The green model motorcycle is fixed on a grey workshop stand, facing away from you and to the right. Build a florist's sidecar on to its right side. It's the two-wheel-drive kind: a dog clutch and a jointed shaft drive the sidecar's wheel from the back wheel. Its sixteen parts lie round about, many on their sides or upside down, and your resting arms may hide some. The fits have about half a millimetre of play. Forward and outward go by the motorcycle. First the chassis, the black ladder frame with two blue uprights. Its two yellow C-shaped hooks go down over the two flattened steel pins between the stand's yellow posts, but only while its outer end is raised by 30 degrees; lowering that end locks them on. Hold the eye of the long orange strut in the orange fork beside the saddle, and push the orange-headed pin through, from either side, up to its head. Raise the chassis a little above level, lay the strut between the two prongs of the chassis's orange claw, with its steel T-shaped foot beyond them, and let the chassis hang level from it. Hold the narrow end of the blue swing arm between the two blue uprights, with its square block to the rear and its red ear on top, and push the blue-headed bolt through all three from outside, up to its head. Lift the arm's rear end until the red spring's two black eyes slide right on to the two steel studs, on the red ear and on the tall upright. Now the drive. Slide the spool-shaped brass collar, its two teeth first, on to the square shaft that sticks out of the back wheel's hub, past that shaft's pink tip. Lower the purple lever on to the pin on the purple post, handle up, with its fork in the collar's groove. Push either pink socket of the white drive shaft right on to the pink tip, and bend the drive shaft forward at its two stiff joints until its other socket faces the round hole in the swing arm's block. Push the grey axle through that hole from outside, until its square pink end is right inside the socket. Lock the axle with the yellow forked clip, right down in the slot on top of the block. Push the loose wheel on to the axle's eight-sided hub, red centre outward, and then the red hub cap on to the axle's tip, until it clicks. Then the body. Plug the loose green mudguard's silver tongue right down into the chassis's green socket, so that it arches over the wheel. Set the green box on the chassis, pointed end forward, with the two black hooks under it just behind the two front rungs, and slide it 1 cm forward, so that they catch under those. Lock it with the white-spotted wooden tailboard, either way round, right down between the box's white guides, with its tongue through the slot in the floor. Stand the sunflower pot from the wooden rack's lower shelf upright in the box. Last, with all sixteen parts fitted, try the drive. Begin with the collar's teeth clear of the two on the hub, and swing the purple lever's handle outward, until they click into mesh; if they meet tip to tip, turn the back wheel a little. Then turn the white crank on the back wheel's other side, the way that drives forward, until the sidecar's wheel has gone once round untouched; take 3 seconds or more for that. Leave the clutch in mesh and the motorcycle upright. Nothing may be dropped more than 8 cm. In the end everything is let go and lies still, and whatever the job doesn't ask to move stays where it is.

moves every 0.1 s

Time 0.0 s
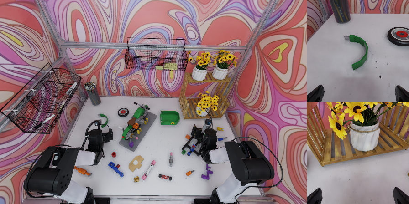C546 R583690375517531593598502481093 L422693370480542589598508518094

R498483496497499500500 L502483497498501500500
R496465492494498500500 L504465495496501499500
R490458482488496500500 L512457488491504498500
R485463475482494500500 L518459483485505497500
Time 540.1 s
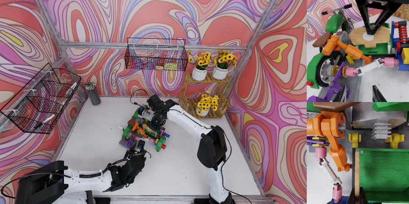C546 R499678363467593516546501589004 L484680338517531594593527474034

R499498500 L500507507499501495500
R499498500 L498507507
R499498499 L498507506499501498500
R499498500 L499506505
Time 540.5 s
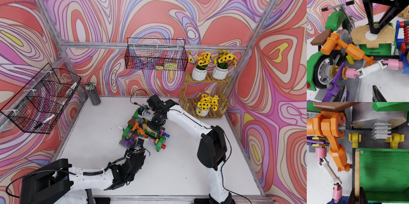C546 R499678363467593516546501589004 L484682340517531594594525475034

R500498500 L500504503
L500502502
R499498500
R499498500
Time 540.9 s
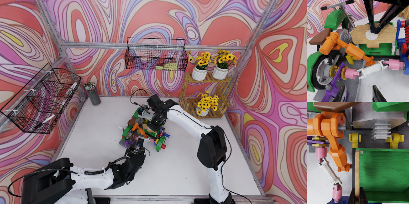C546 R498678363467593516546501589004 L484682341517531593594524475034

hold
hold
hold
hold
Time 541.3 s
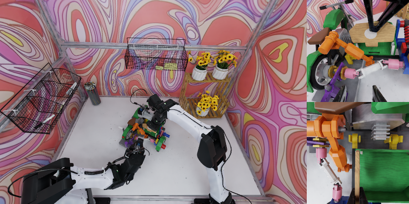C546 R498678363467593516546501589004 L484682341518531593594523474034

hold
hold
hold
R501501501501500499496
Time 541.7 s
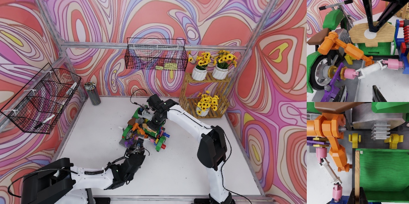C546 R498678363467593516546501589004 L484682341519531593594523473034

R502503502502501499496
R502504501
R502505501
R503506500
R503505500
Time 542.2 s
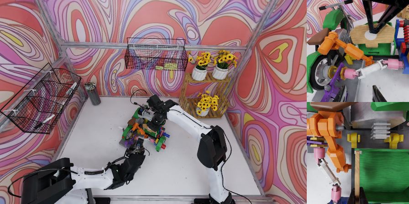C546 R499679363468593516547501588004 L484682341519531593594523473034

R503503500
R503501500
R503500501
R503499500
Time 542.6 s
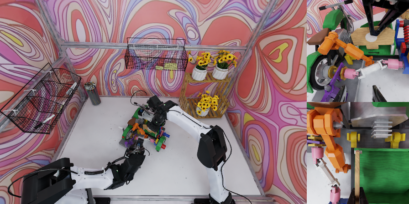C546 R499681363468593516547501588004 L484682341519531593594523473034

R502497500
R501495500
R501493501
R500493501
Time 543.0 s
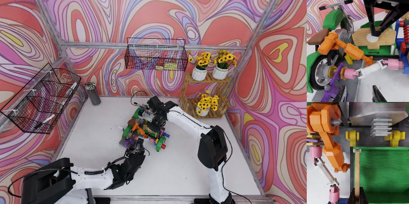C546 R499680363468593517547500588004 L484682341519531593594523473034

R500496500
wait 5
R500502500
R500502499
R499502499
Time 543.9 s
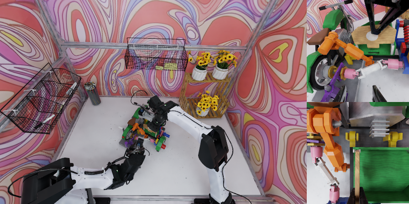C546 R499680363468593518547499588004 L484682341519531593594523473034

R499502499
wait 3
R499500499499500500496
R499501499
R498501499
R498502500
R498502500
R498503500
R498504500
R498504500
R498505500
R498506500
R498508500
R498509499
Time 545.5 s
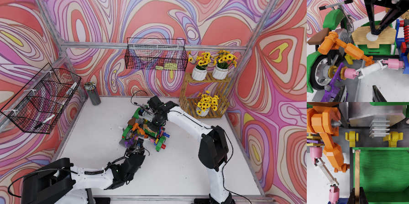C546 R499680363468593518548499588004 L484682341518531593593524474034

R499509499
R499508499
R498506500
R498505500
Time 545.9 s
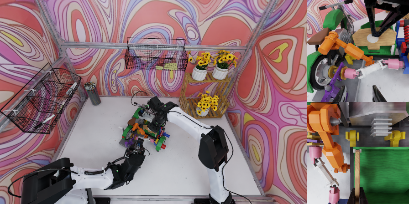C546 R499681363468593518548500588004 L484682341518531593593524474034

R499505500
R499505500
R499505500
R499504500
R499503500
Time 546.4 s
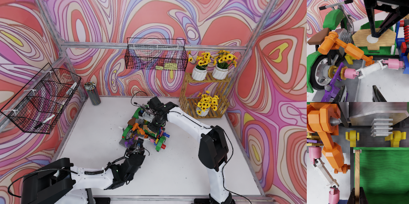C546 R499681363468593518548500588004 L484682341518531593593524474034

R499503500
R499503500
R499503500
R500503500
R500503500
R500503500
R500503500
R500502500
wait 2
R500498500
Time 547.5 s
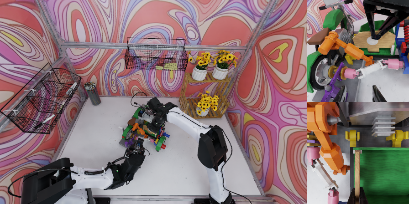C546 R499683363468593517547500588004 L484682341518531593593524474033

R500498500
R500498500
R500499501
R499501501
R499504501
R499506501
R499508501
R499509501
R499510501
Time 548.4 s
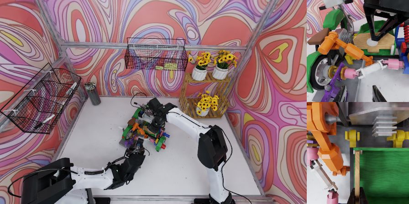C546 R499684363468593517547500588004 L484682341518531593593524474033

R499510501500500499496
R499510501
R499509501
R500509500
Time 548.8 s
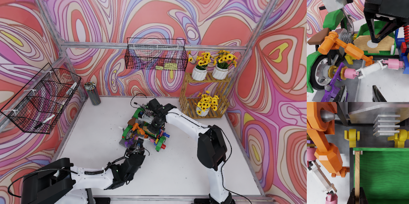C546 R499685363469594517547500588004 L484682341518531593593524474033

R500510500
R500509500
R500506500
R500504500
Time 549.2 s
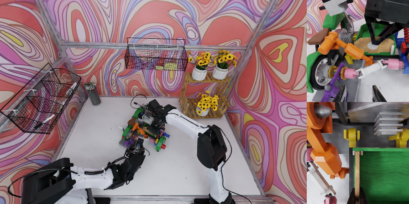C546 R499687363469594517547500588004 L484682341518531593593524474033

R500504500
R500504500
R500504500
R500503500
R500503500
hold
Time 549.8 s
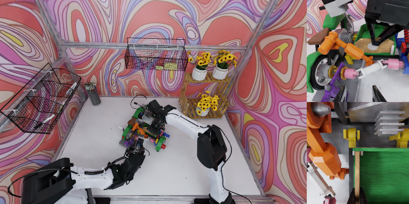C546 R499687363469593517547499588004 L484682341518531593593524474033

hold
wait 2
R500501500499500500515
R500501500499500500515
R500501500499500500512
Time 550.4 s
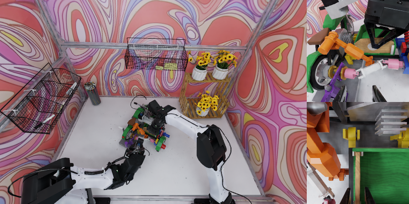C546 R499688363469594517547500588018 L484682341518531593593524474033

hold
R500496500
R500496500
R500496500
R500496500
R500496500
R500496500
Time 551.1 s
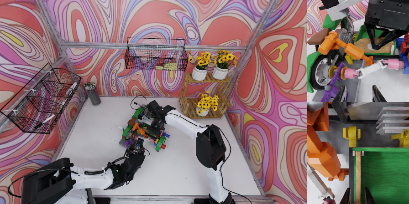C546 R499689363470594516547500588018 L484682341518531593593524474033

R500496500
R500497501
R500497501
R500497501
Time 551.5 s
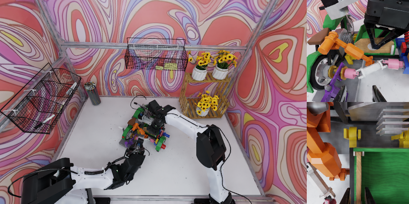C546 R499688363469594516547500588018 L484682341518531593593524474033

hold
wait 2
R504494497499500499500
R508490494498500498500
R511477493
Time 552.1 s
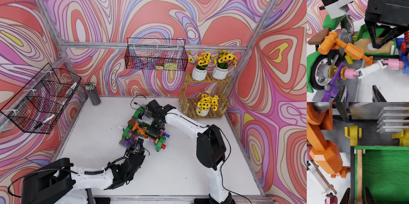C546 R499687362470594515547501588018 L484682341518531593593524474033

R513465493500500500500
R517458495504503502540
R520455497508505505540
R530461500511510506540
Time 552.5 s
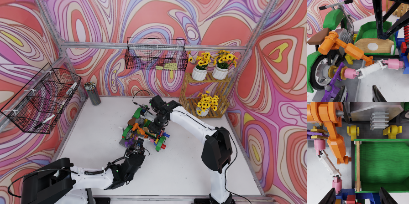C546 R503676361468593519549499587062 L484682341518531593593524474033

R538472501512514506536
R532486505510513505526
R532489510512514506509
R533490514515515507500
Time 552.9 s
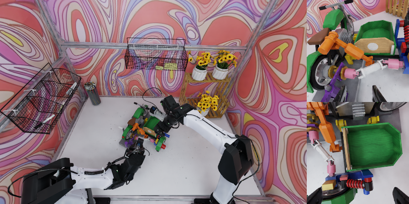C546 R514671359466589530559495581093 L484682341518531593593524474033

R528492511513513506500
R531488515515515507500
R533487518517516508500
R529492514514514507500
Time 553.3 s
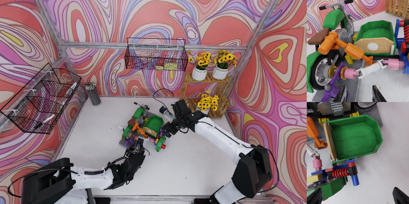C546 R525669360466583544569490571093 L484682341518531593593524474033

R533491516514515507500
R534490518516516508500
R530493514514514507500
R534493515515515507500
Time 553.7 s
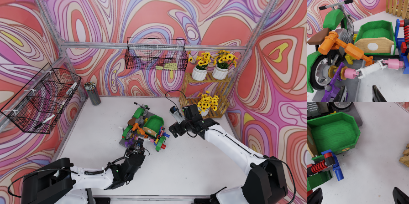C546 R536669363469576556579488560093 L484682341518531593593524474033

R535491517517516508500
R530493514515513507500
R534493516516515507500
R535491518518516508500
